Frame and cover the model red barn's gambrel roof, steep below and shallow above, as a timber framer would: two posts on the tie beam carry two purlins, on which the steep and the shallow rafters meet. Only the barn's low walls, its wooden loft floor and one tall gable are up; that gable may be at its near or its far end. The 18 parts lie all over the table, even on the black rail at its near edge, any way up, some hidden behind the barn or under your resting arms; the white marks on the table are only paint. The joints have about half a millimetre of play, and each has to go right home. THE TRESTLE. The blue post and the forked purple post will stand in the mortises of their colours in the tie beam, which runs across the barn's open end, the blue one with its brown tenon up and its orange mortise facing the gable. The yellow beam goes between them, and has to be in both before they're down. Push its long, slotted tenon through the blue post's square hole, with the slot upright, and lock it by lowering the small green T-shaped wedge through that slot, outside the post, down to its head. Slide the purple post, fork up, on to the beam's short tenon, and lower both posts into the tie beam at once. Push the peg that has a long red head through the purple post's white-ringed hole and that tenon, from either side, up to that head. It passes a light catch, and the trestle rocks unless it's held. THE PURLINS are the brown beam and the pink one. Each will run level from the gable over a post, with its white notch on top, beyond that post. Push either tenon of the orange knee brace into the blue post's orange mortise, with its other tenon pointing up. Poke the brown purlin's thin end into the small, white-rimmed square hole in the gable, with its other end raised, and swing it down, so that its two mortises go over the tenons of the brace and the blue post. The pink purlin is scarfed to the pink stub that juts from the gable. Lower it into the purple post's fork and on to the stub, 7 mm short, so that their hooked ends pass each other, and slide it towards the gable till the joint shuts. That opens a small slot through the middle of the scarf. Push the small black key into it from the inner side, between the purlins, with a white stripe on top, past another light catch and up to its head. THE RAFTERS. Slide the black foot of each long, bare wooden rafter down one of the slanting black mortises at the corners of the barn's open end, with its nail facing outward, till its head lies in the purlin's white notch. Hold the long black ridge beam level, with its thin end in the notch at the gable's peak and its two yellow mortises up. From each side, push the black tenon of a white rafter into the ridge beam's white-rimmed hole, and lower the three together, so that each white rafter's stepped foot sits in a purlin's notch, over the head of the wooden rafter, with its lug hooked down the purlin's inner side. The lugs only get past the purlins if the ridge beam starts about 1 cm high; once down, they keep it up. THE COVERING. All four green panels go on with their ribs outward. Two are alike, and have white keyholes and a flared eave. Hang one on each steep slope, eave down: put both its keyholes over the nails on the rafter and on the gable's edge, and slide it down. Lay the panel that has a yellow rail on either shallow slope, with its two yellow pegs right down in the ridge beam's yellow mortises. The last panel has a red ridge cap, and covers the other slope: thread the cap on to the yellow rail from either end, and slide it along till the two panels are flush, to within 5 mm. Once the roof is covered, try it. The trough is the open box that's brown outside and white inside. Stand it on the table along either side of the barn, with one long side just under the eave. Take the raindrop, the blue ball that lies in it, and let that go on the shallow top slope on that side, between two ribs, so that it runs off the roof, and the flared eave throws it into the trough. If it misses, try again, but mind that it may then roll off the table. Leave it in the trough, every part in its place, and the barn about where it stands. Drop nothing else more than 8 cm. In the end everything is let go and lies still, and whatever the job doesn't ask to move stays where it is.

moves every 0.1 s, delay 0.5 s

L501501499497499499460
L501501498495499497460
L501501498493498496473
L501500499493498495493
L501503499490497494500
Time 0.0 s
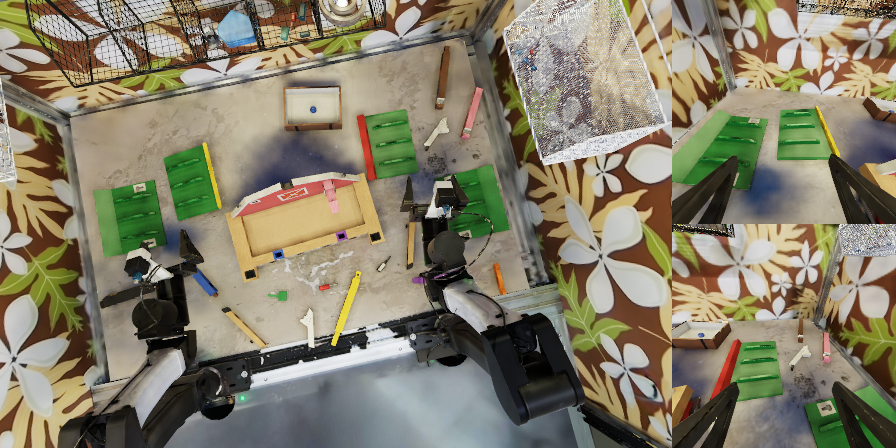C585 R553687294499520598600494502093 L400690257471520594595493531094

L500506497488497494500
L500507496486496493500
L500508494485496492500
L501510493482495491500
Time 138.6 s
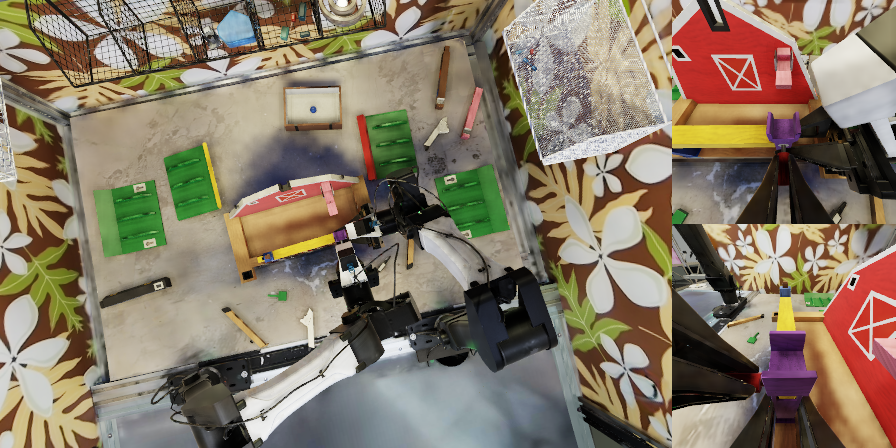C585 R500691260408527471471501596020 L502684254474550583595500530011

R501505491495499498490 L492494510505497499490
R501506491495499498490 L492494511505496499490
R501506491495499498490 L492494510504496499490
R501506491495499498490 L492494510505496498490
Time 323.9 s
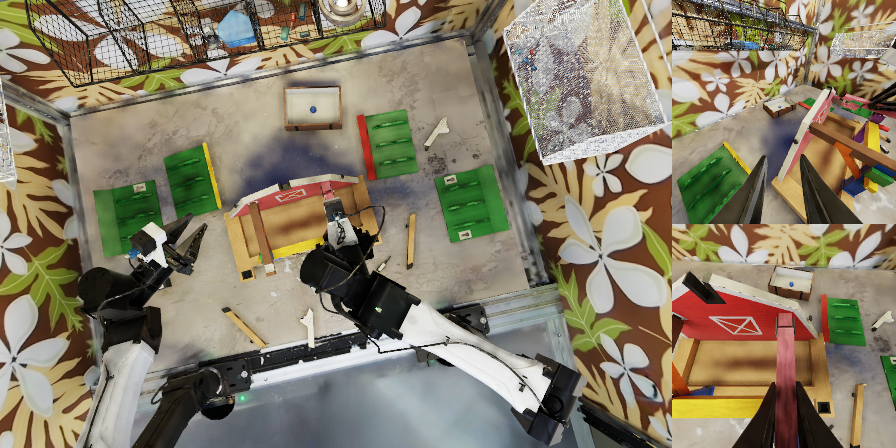C585 R499672267480571567596500528018 L429667265557517581582494444035

R502507500
R502507499
R502504500
R501502500
hold
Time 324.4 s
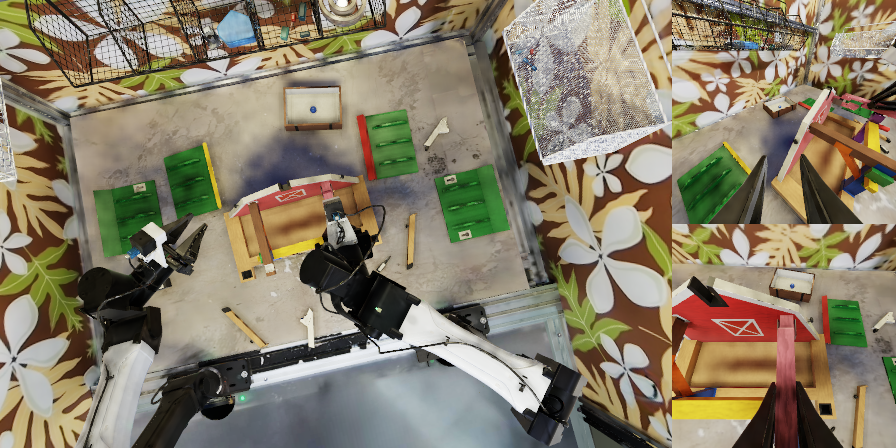C585 R498671268480571568596501528018 L429667265557517581582494444035

hold
R500502501
R500503501
R499504502
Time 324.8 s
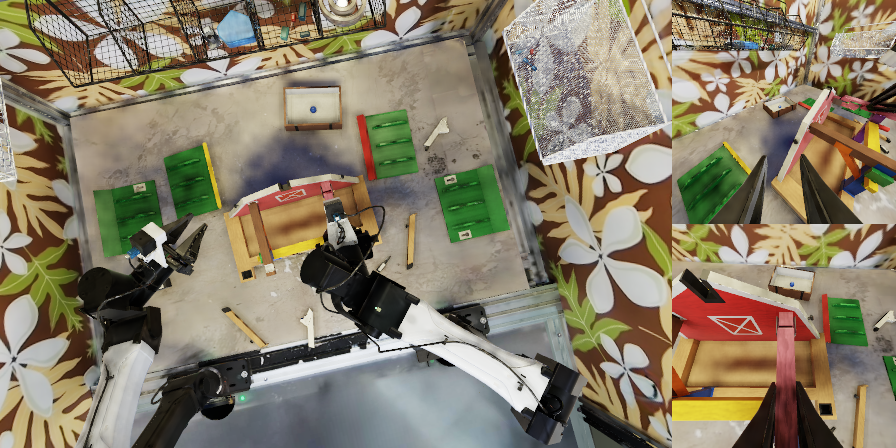C585 R499673268480571568596500528018 L429667265557517581582494444035

R499506502
R498507502
R498508501
R498508501
R499508502
R498508503
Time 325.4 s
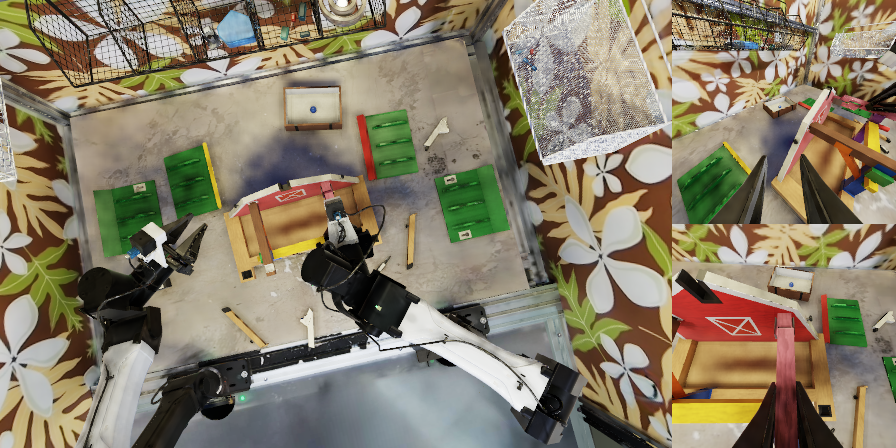C585 R499673268480571568596500528018 L429667265557517581582494444035

R498507505
R498505506499501499490
R498502506500501500490
R498500505
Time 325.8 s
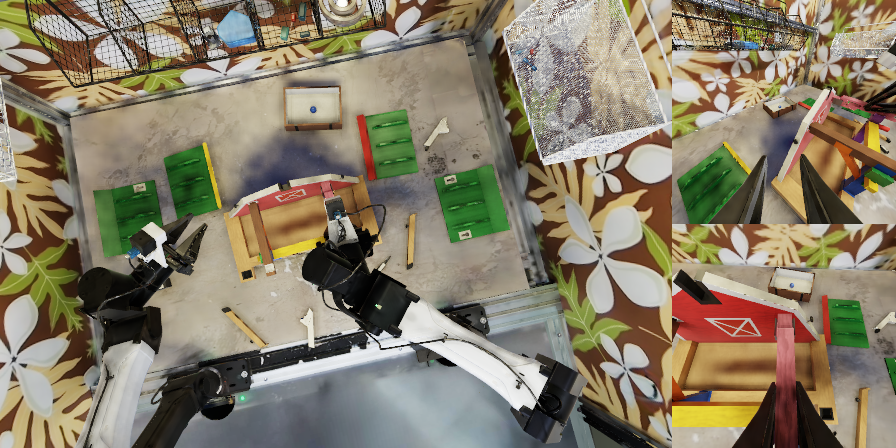C585 R499674269479570568596501528018 L429667265557517581582494444035

R498499505
R498499505
R498499505
R498499504
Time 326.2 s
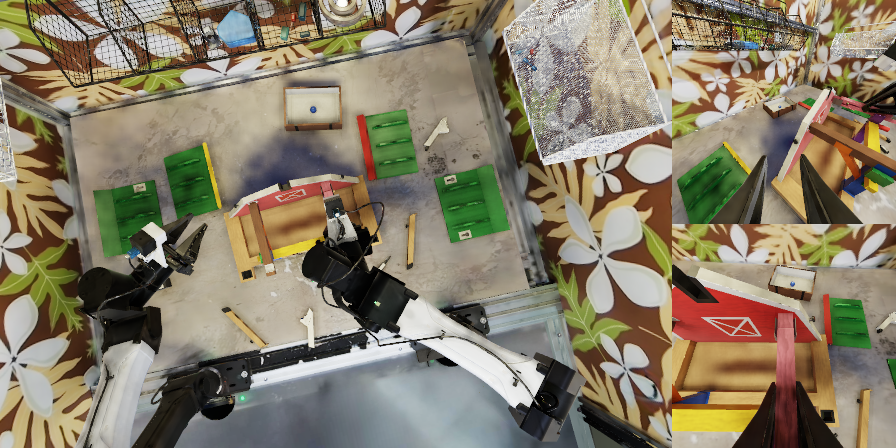C585 R499675269479571568596501529018 L429667265557517581582494444035

R498499504
R498499504
R498498504
R498498504
R500500500500500500490
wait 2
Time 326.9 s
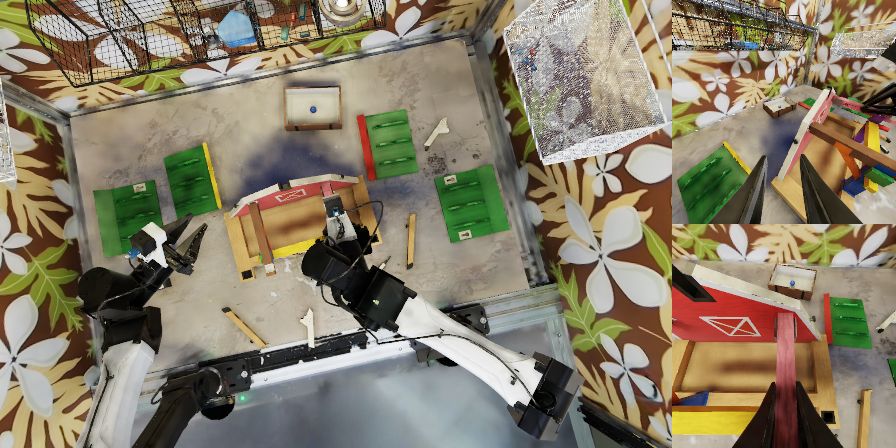C585 R498675270480571567596501529018 L429667265557517581582494444035

hold
R500500500500500500514
R500500500500500500513
R500500500500500500511
R500500498
R500500497
R500500497
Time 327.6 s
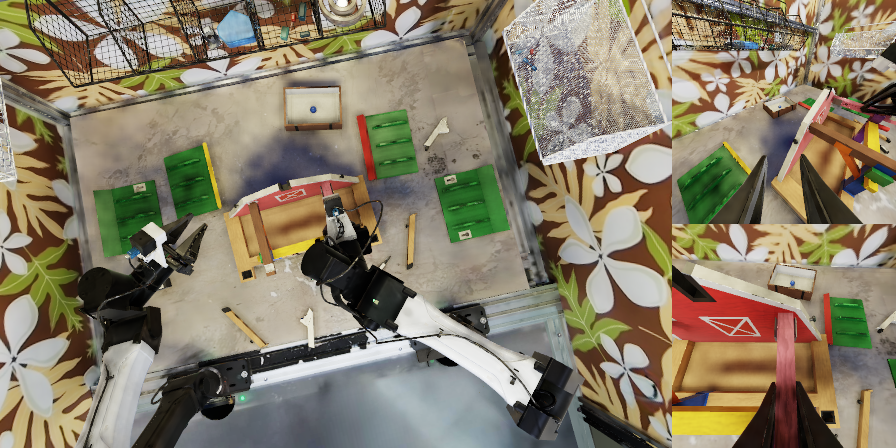C585 R498675270480571567596500528018 L429667265557517581582494444035

R500500497
R501500498
R501500498
R501500498
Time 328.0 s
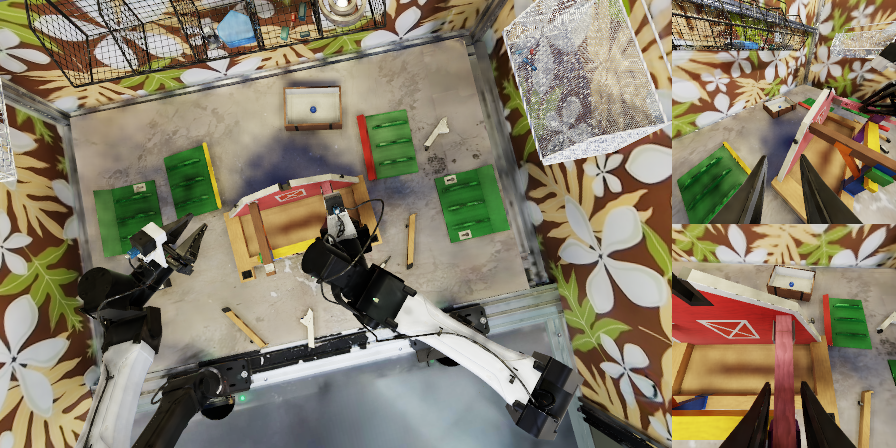C585 R499675271480571568596501528029 L429667265557517581582494444035

R501500498
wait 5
R500495495
R500491490
R501487487
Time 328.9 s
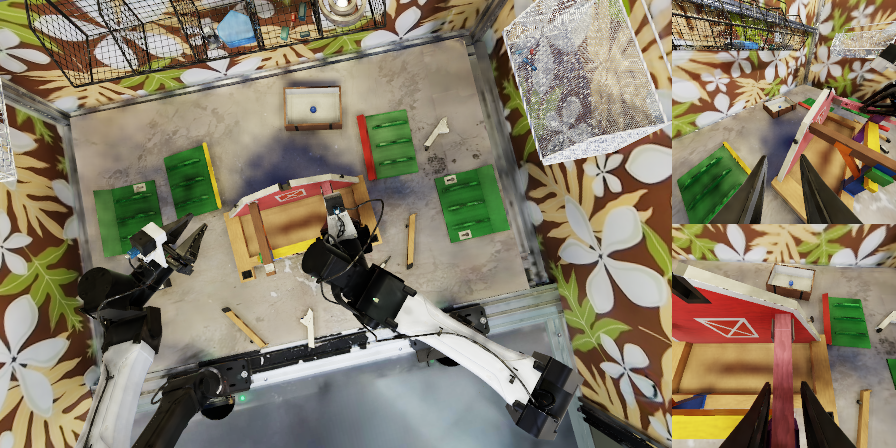C585 R499676270480571567596500528029 L429667265557517581582494444035

R502483487
R504479488500499502500
R506477487500498501500
R510476489500491499500
R512476491499484497500
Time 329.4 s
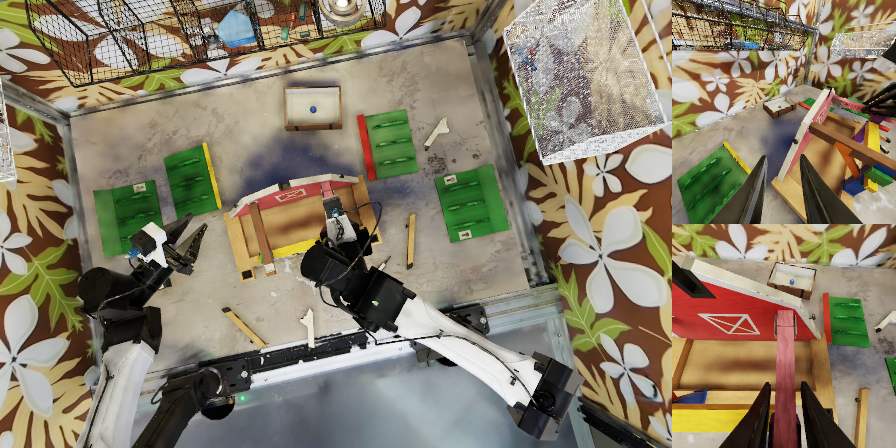C585 R499675268480572567596499529029 L429667265557517581582494444035

R513477491499478495500
R512479491498474494500
R509482490498472494500
R507484489497470493500
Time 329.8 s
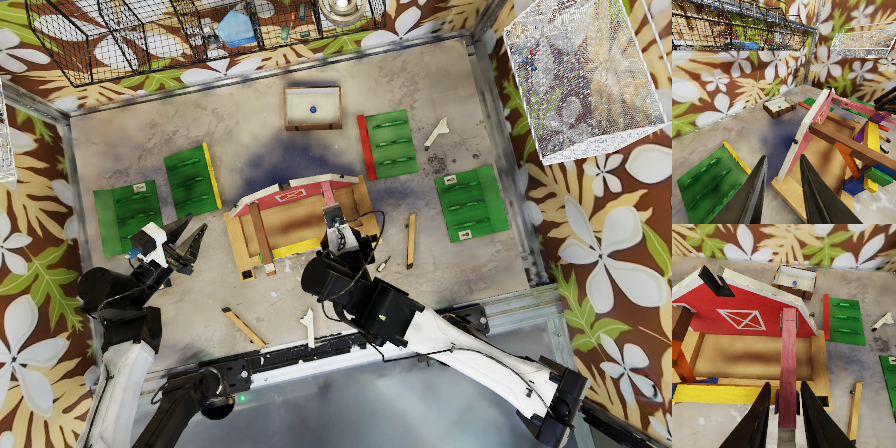C585 R499670264478571567595499532029 L429667265557517581582494444035

R506486487497469493500
R505487486497468494500
R505489485497468494500
R505491484497468494500
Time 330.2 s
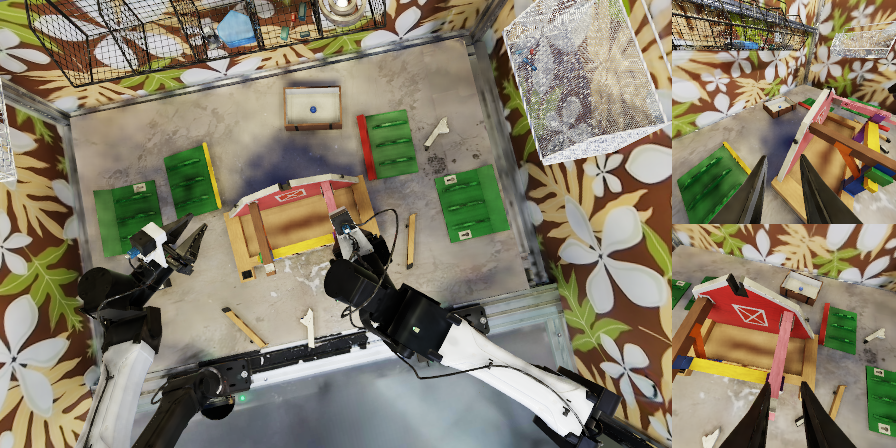C585 R504662262470572563588495548029 L429667265557517581582494444035

R505494483497467495500
R506497482497467495500
R506500482496467496500
R505501482497467496500
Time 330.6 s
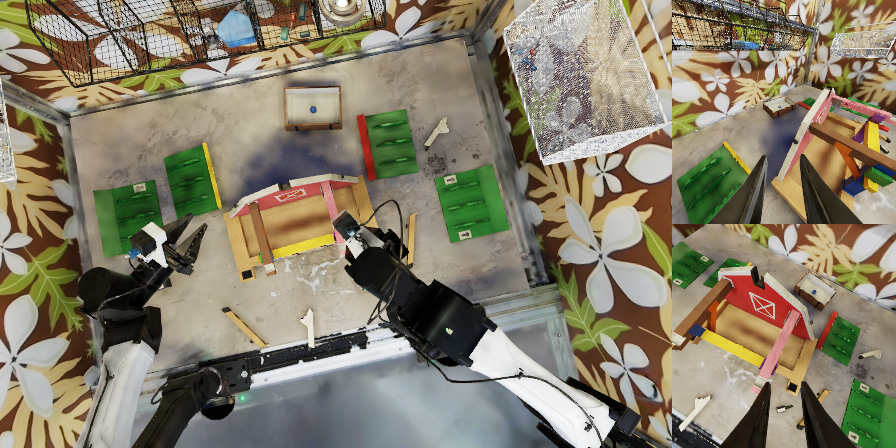C585 R508657261460575552572490569029 L429667265557517581582494444035

R505504482497467497500
R505509481496467496500
R505514482495467496500
R505517482495467496500
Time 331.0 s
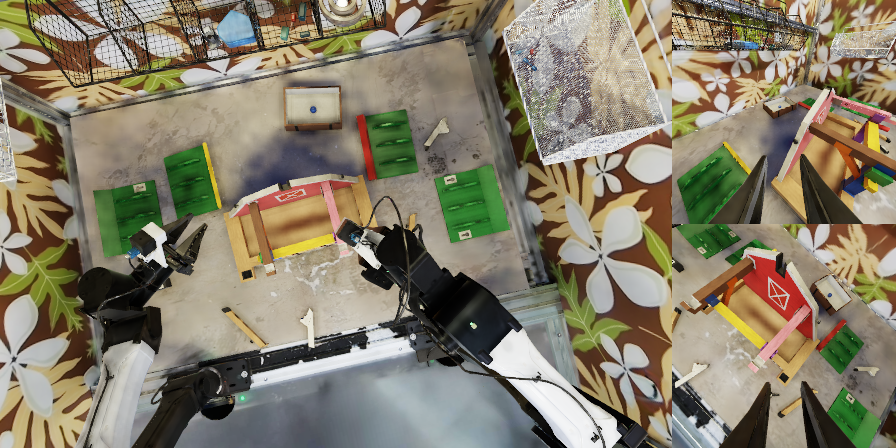C585 R512656259455580540551486585029 L429667265557517581582494444035

R505520482495467497500
R506523482495468498500
R506527482495468498500
R508533481494468497500
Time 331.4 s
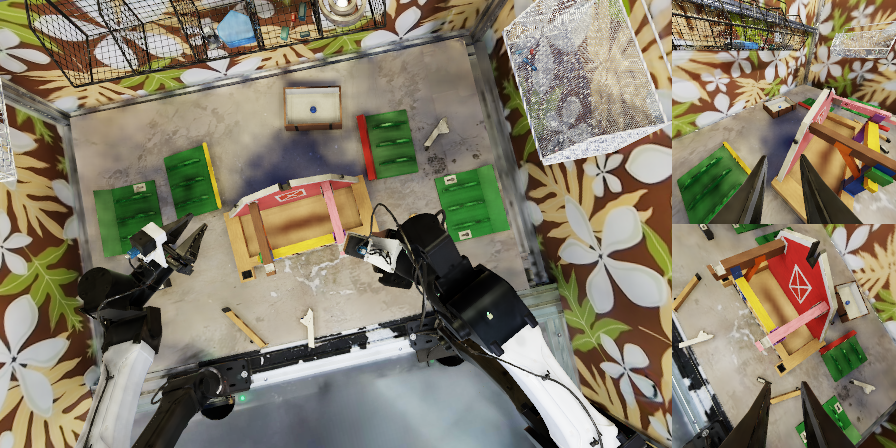C585 R516657256451583526525485596029 L429667265557517581582494444035

R509539479493469496500
R509541480492469497500
R510542480492470497500
R510543481493470498500
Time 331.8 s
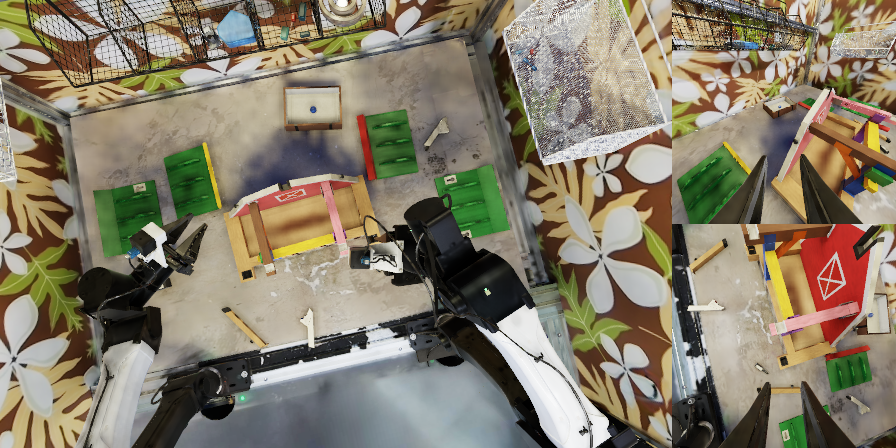C585 R519662254452587512497485599029 L429667265557517581582494444035

R510544480493471498500
R511545481493471498500
R507532487494480500500
R507530489495482499500
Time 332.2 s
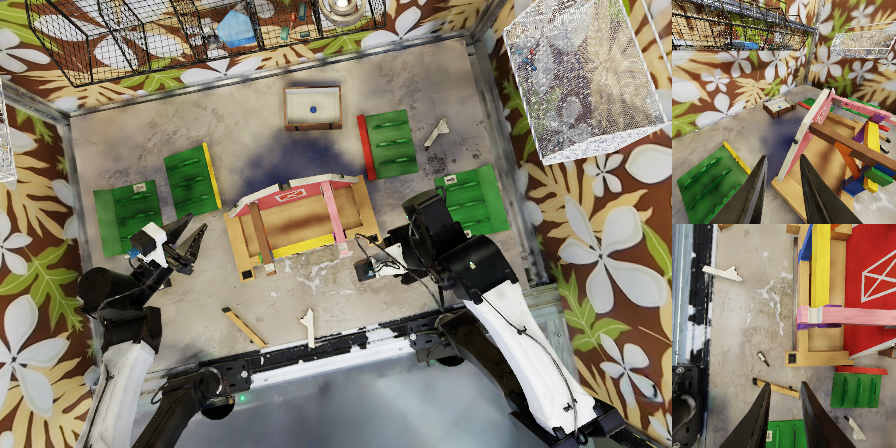C585 R523673251459591497468488594029 L429667265557517581582494444035

R507528489496484499500
R508530487495484498500
R508525487494488498500
R505521488494491499500
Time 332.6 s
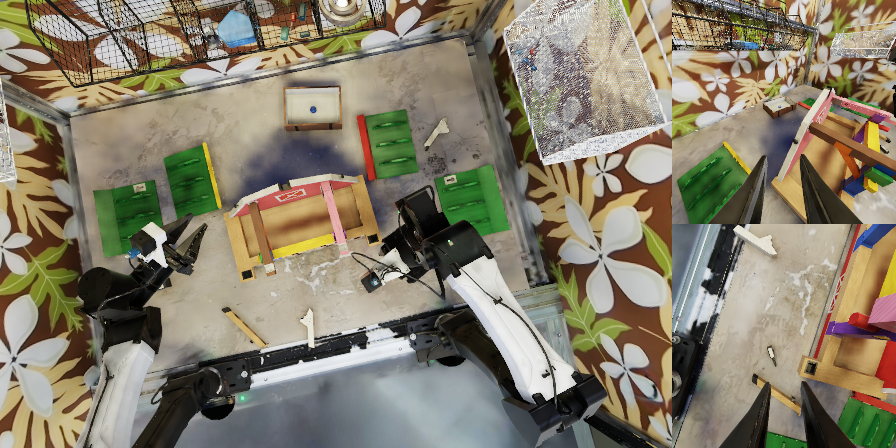C585 R526686247467593483442494581029 L429667265557517581582494444035

R503519488494494500500
R503519486494495500500
R502518486493496500500
R501516486493497500500
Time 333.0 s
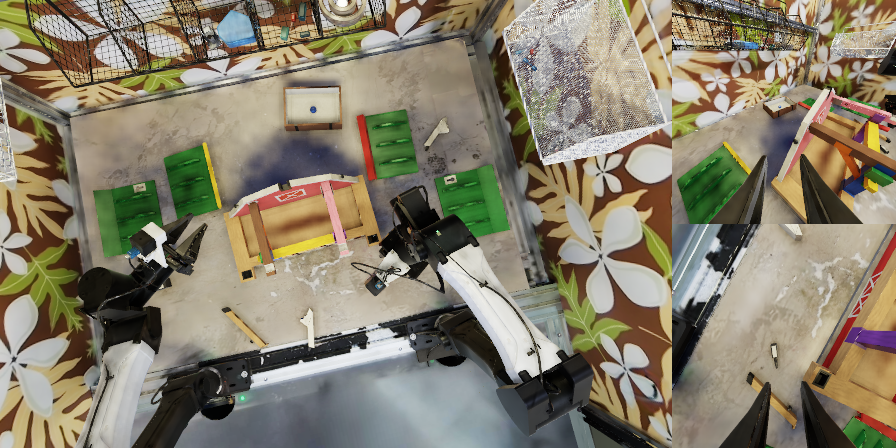C585 R528693247472594479430495571029 L429667265557517581582494444035

R501515486493498500500
R502515485493498499500
R502514485493498499500
R502511486493498499500
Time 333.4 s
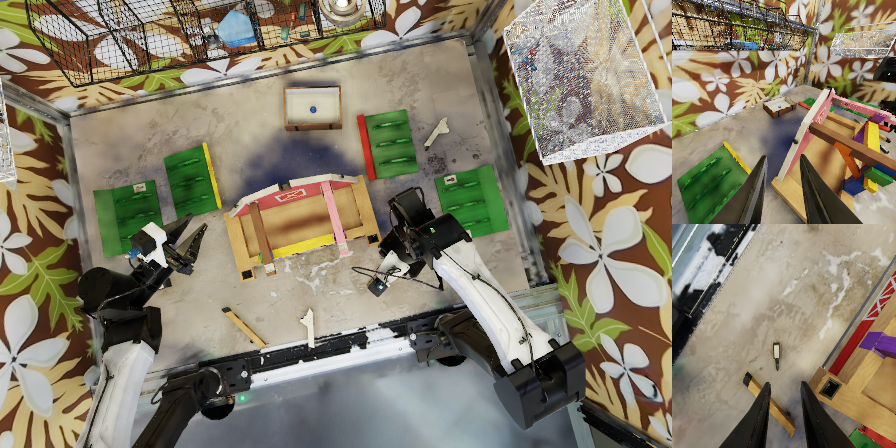C585 R529697246474594478425495566029 L429667265557517581582494444035

R502509486492499500500
R502507486492500500500
R502507485492500500500
R503506485492500499500
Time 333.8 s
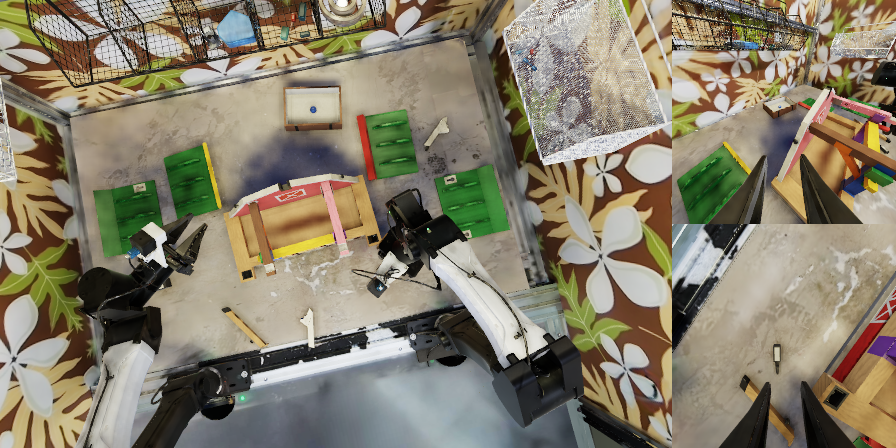C585 R529700246475594478424495564029 L429667265557517581582494444035

R503506484492500499500
R502505486492500500500
R501502489494501500500
R499500492496501501500
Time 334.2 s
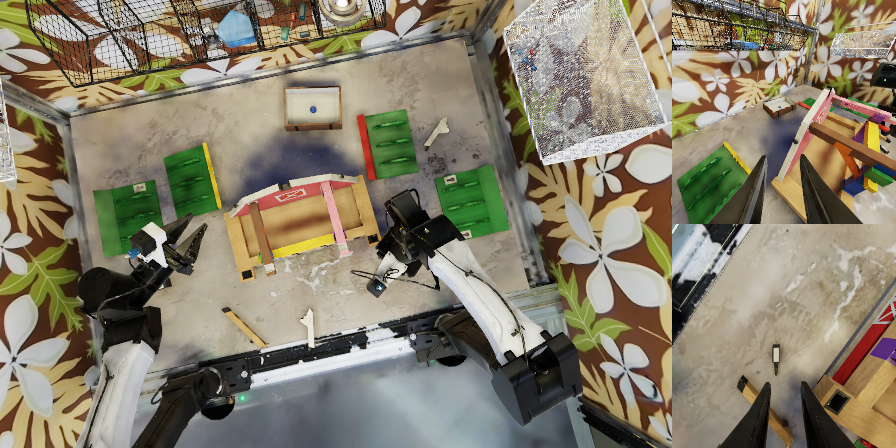C585 R528701246476594478423495563029 L429667265557517581582494444035

R499499495
R499498497
R500498499
hold
